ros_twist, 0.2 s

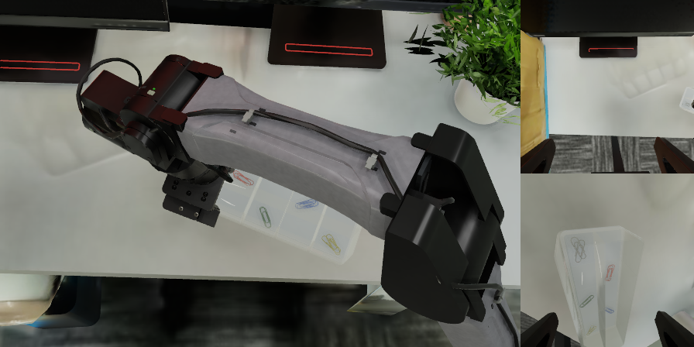R 270 18 95, 27 -24 -93, 87 -37 34, 92. L 273 353 328, 50 -1 -87, -2 -100 0, 92. Camera 1 19 705, 40 -8 -91, -3 -100 7

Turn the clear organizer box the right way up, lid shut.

right_twist: {linear: {x: 0.010, y: 0.020, z: -0.066}, angular: {x: -0.01, y: 0.01, z: 0.00}}
right_gripper: {position: 0.092}
left_twist: {linear: {x: 0.000, y: 0.000, z: 0.000}, angular: {x: 0.00, y: 0.00, z: 0.00}}
left_gripper: {position: 0.092}
